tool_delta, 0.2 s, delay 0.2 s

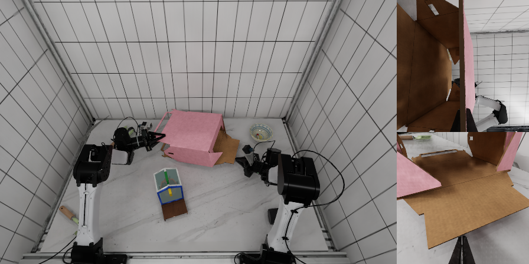R 183 854 559, -70 39 60, 65 -2 76, 0. L -183 777 646, 96 1 28, 1 -100 -1, 3. Camera 898, -1 75 66, 100 1 0

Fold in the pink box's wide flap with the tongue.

R500500500500500500500 L505501499499503499497
